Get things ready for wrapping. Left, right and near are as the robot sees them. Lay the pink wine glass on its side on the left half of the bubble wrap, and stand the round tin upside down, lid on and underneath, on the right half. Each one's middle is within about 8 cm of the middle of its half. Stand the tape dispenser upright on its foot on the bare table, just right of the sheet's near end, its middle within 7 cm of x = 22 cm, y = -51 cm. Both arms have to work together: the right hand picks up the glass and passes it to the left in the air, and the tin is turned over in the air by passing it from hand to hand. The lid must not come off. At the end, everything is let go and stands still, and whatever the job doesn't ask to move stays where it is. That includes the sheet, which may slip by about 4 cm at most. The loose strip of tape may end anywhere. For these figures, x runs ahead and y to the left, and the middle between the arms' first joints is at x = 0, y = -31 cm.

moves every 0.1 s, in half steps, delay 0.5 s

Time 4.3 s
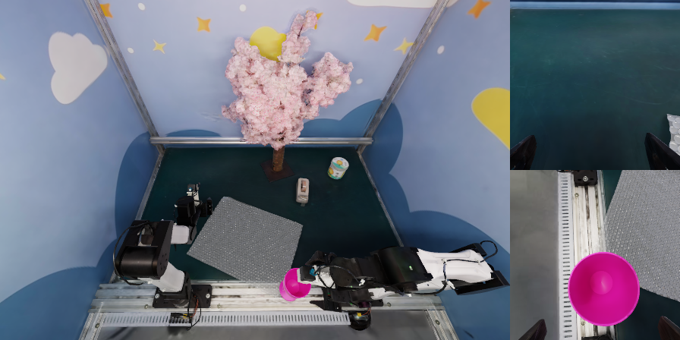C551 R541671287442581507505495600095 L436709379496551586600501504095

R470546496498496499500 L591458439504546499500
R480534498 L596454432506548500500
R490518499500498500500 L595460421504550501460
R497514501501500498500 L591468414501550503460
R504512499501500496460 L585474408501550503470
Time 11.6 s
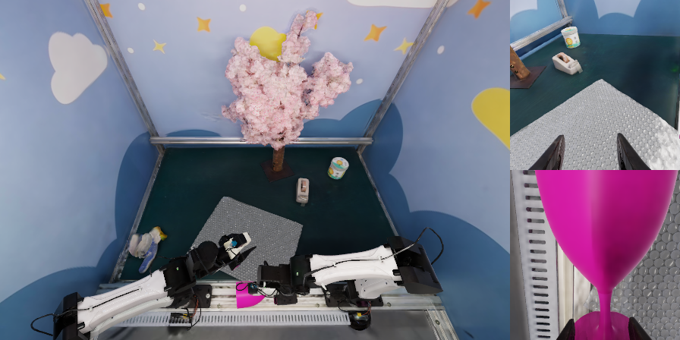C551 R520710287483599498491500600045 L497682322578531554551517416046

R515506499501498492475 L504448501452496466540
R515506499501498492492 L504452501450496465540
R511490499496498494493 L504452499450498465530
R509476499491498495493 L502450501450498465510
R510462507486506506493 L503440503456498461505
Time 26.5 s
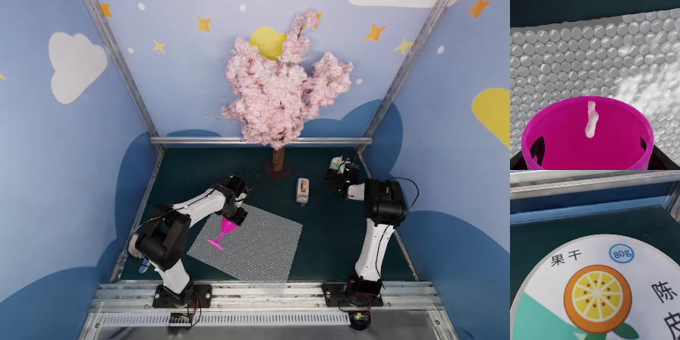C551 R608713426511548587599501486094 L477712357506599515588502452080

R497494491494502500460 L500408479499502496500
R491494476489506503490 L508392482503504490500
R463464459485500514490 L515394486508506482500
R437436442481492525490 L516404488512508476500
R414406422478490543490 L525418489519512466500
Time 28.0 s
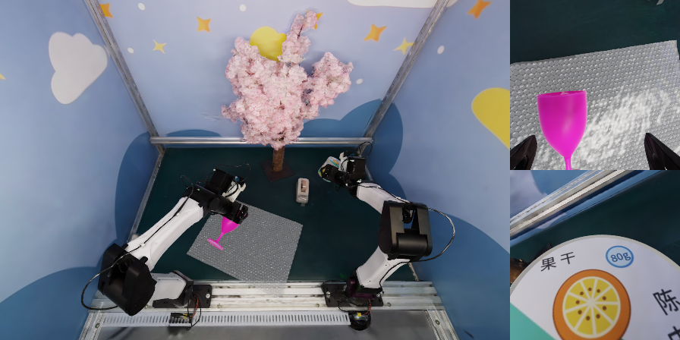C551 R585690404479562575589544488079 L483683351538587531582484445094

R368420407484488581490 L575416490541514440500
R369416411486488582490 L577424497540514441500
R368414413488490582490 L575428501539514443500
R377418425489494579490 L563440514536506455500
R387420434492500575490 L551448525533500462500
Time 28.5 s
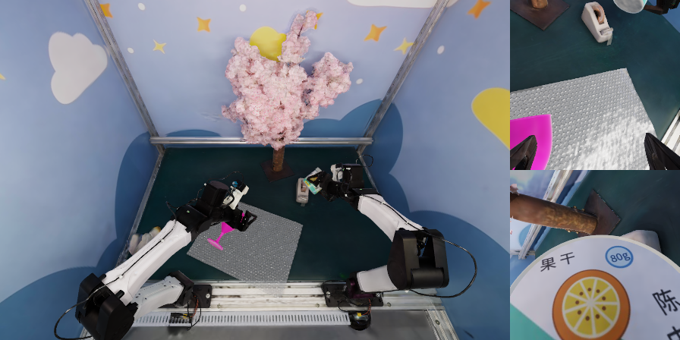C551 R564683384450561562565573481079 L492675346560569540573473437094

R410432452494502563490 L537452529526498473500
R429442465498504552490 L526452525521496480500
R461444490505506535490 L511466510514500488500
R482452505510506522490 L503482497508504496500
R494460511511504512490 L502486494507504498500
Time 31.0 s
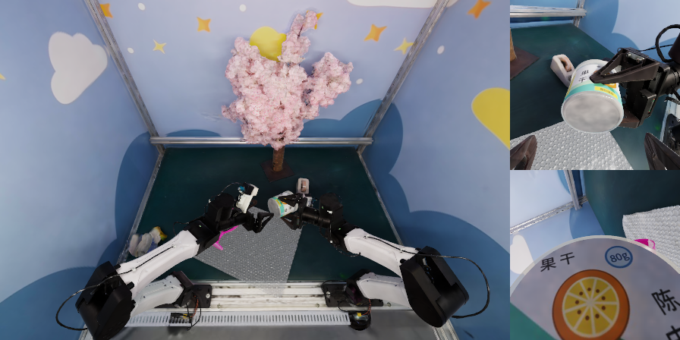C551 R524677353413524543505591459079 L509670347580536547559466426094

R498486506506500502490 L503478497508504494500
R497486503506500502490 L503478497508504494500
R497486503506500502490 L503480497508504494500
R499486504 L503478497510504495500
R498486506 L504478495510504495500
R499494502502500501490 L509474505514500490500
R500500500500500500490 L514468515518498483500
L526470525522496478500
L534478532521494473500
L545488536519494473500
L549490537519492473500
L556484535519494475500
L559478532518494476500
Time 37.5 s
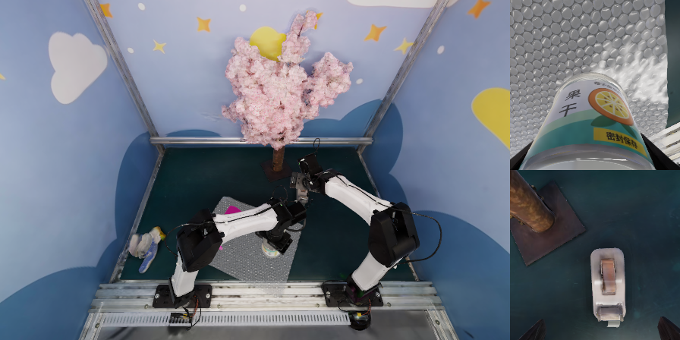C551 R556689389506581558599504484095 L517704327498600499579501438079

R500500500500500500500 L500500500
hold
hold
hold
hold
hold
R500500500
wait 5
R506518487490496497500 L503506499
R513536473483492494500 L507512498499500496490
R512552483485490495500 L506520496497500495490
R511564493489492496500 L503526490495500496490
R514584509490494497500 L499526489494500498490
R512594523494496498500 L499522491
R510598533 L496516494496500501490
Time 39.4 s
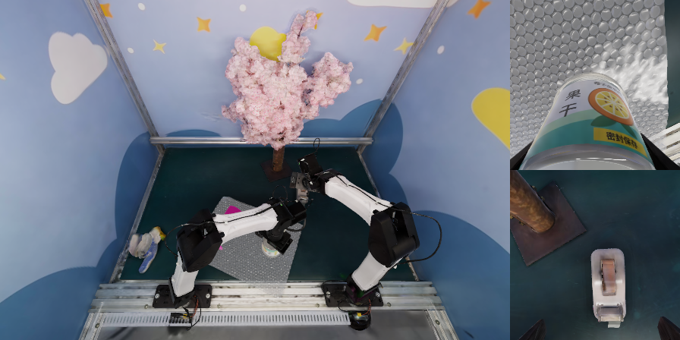C551 R556689389506582557599504484095 L517704327498600499578501438079

R509594539 L495510496497500501490
R504572547 L493508496497500503516
R499554554507498504500 L494504494497500503516
R499536544505498504500 L494498494498500499515
R499522535505500504500 L496494494499500496500
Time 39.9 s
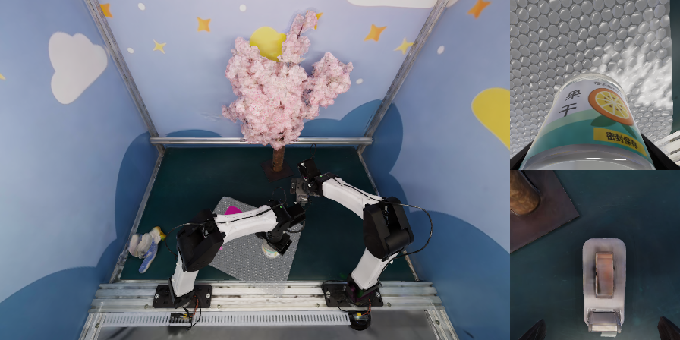C551 R558701390506585552599500488095 L517707327499600500578501438079

R501510521504500501500 L488466492500500494500
R505510510503502499500 L480442489501502492500
R507512498499502497460 L466426487499502489500
R509514490495502496460 L452422485497504489500
R509514490495502496460 L439426493502504482500
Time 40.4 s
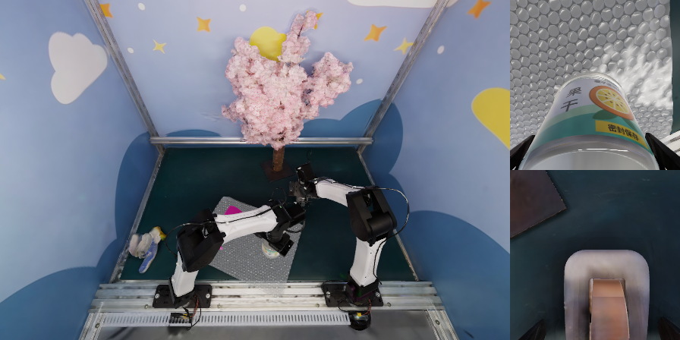C551 R559715396507586551599500488095 L517707327499600500578500438094

R505514491496502499460 L429434498504504476500
R509508473493504496460 L417446503507506473500
R514500456489506494460 L418450507510508468500
R520474431492506493490 L418462507512508468500
R525448409494510494490 L421470504512508470500
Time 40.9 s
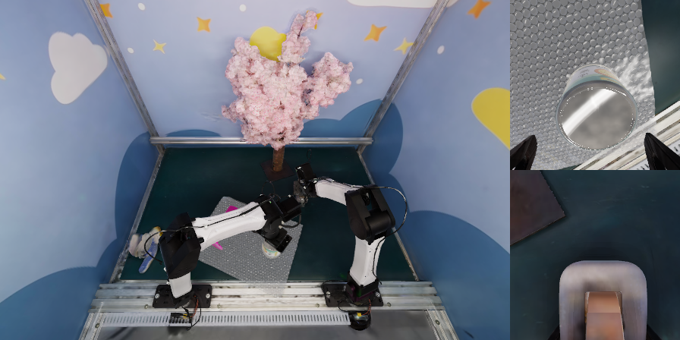C551 R560715398507585552599499487057 L514693327509599505578496437094

R528430381499510496490 L439484499507508479500
R524420375507510498490 L456496494503508484500
R525432369515512499490 L481506494498508493500
R526450368515512499490 L494512494497504497500
R529482364513514500490 L505508497
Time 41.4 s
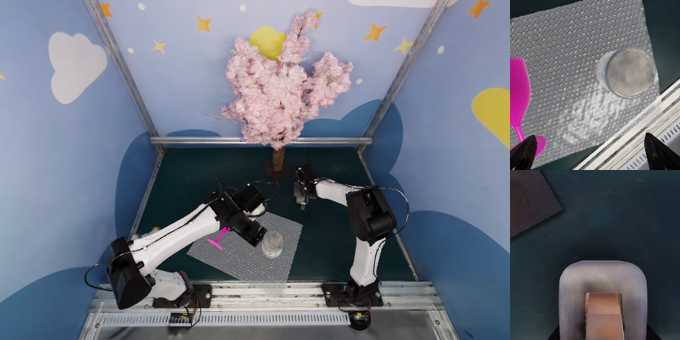C551 R560715396508585551599499487057 L496681329525596513577488437094

R531502365511514499490 L506508500496500499500
R530516381511514499490 L506508500
R526522399513512500490 L506508500
R517514442516512503490 L506508500
R509506473518510504490 L506508500
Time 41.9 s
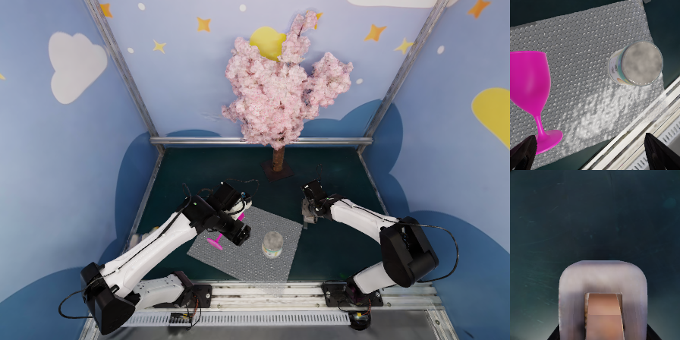C551 R564706364510587549599497485057 L485677330533592519576485436094

R504496499514510502490 L506508500
R504494508510506501490 L506508500
R505490512508506501490 L506506500
R505490512508504501490 L504504499
R503490511508504501490
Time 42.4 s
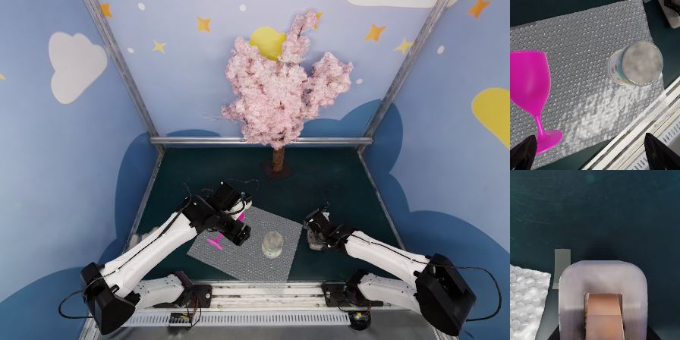C551 R567712340509587549599498485057 L485677330533592519576485436094

R503490511508504501490
R503490511508504501490
R503490511508504501490
R503490511508504501490
R503490511508504501490
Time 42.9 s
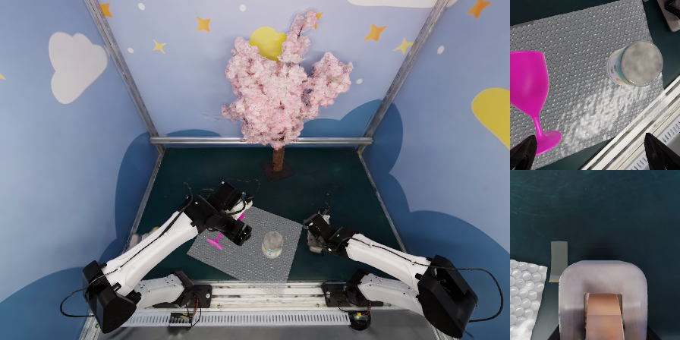C551 R567713338509587549599498484057 L486677330534592518576485436094

R501490511508504501490
R501490511508502501490
R501490511508502501490
R501492509508502501490
R502492507506502500490
R502494507
R503496505
R503496505
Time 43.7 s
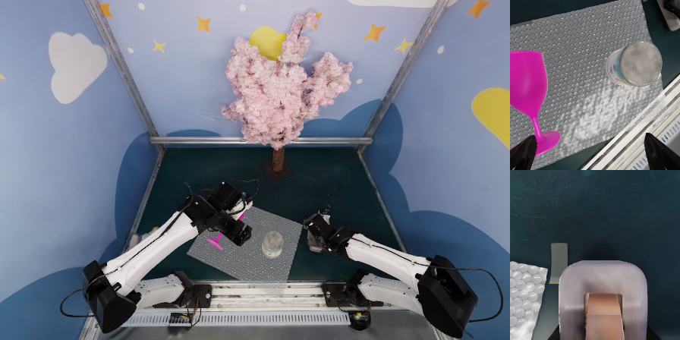C551 R567712339509586549599498484057 L486678330534592517575484436094

R503494505
R503494505
R503496505
R503494505
R503496505
R503494505
R503496505
R502500507506502500490
R499506508506502502490
R499512508508502502490
R502518507506502500490
R503522505
R503524505
R503518505
R503516503503502499490
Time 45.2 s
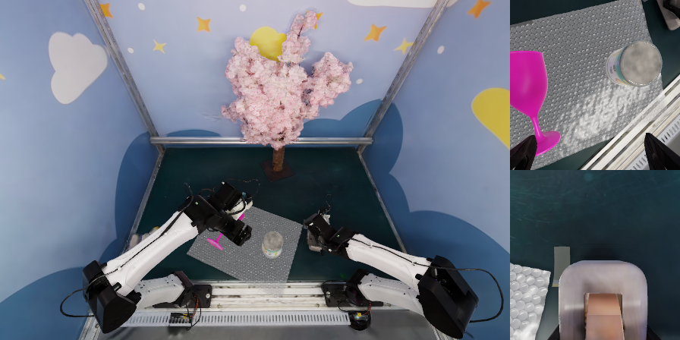C551 R566712340509586551599500484057 L486678329534592517576484437094

R503512505
R500510506
R503510505503500499532
R503508503503500499532
R508498494499504496527
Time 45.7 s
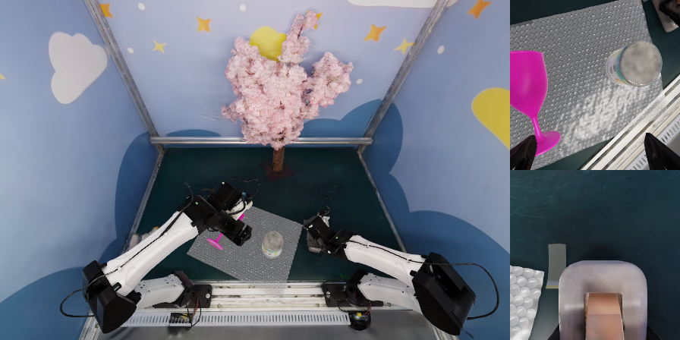C551 R566715339509585551599500483057 L486678329534592517576484437094

R521494475493506489500
R524474457490506486500
R522454446490504486500
R517430440491504489500
R521420435489504488500
R521430442489504490500
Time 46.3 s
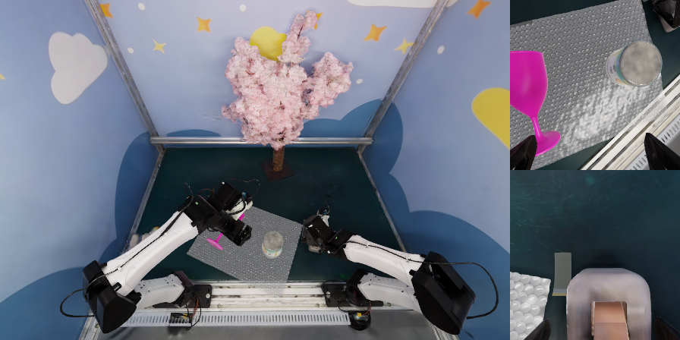C551 R566714341509584554598501482088 L486678329534592517576484437094

R522444450490502491500
R523474461489502490500
R518494470489500490500
R514510477488500492500
R508518482487498494500
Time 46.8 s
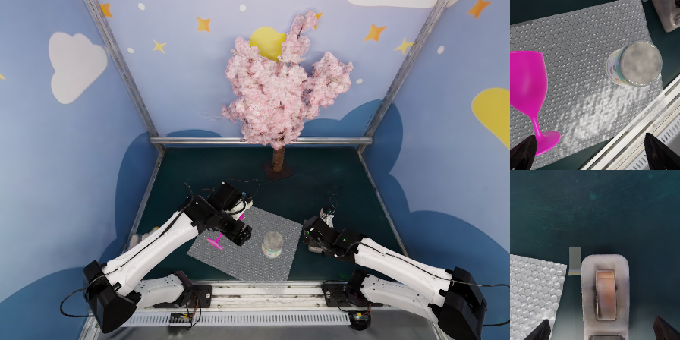C551 R564700336508582557598502482088 L486678329534592517576484437094

R507518485489498494500
R507518485489498494500
R507516485489498494500
R507516485489496494500
R507516485489496494500
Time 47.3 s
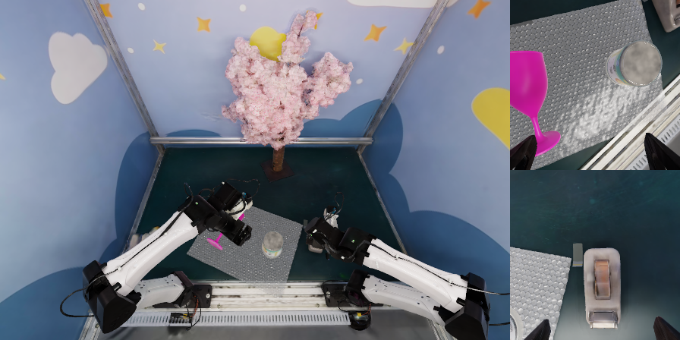C551 R565693332508582556598503481088 L486678329534592517576484437094

R505516485489496494500
R505516485489496494500
R505516485489496494500
R505516485489496494500
R505516485489496494500
R505516485489498494500
R507514485489498494500
R507514485491498495500
R507512485490498497500
R507512485490498497500
R507512485490498497500
R507512485491498495500
R507510485493496496500
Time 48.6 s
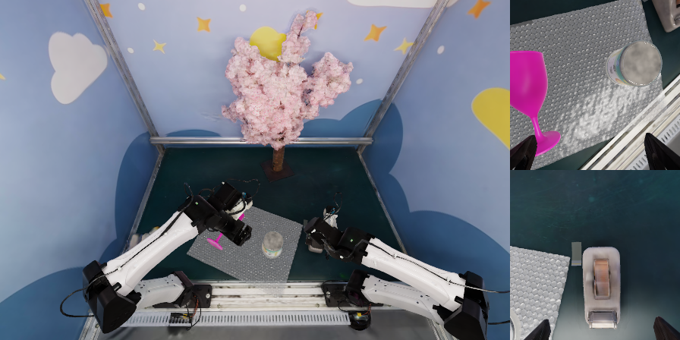C551 R565694332509583555598501481088 L486678329534592517576484437094

R506510487493498496500
R506510489493498496500
R506510489493498496500
R506510489493498496500
R506510489495498496500
R505510491495498496500
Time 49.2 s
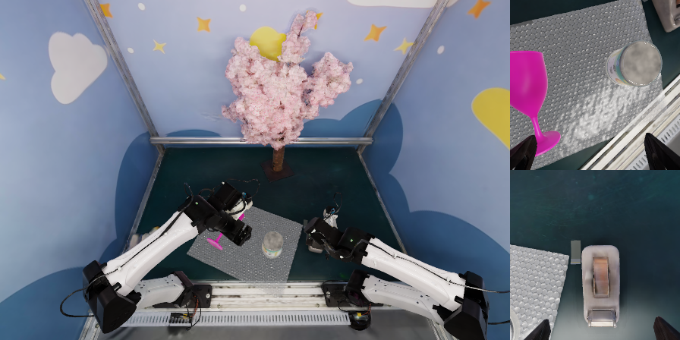C551 R565694332509583554598501481088 L486678329534592517576484437094

R505508491494498498500
R505508491494498498500
R505508491
R504508493
R504508493
R504506493
R504506493
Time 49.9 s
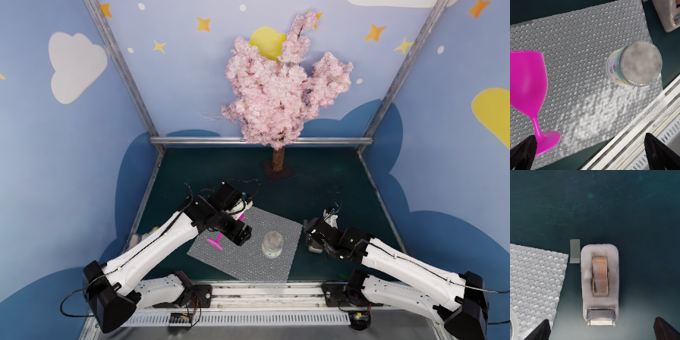C551 R565694331509584554598501482088 L486678329534592517576484437094

R504506493
R504506493
R504506493
R504506493
R504506493
R504506495
R504506495
R504506495
R504506495
R504506495
R504506495
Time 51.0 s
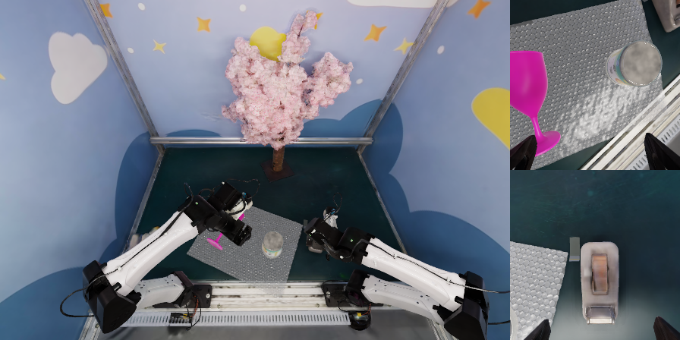C551 R565694331509584553598500482088 L486678329534592517576484437094

R503506497
R503506497
R503506497
R503506497
R503506497
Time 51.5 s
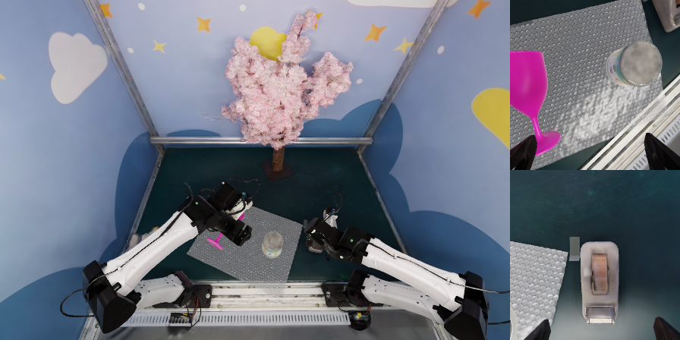C551 R565694331509584553598500482088 L486678329534592517576484437094

R503506497
R503504497
R503504497
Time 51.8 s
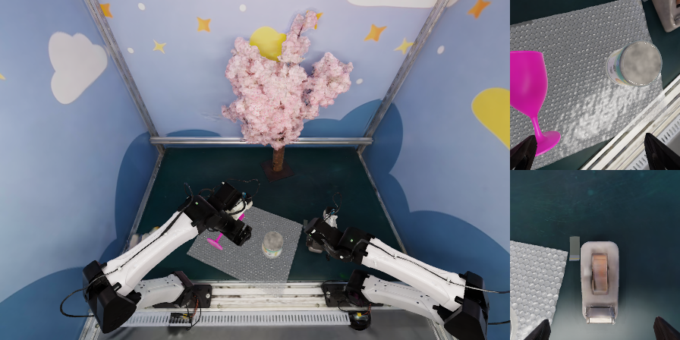C551 R565694331509585553598500482088 L486678329534592517576484437094

done
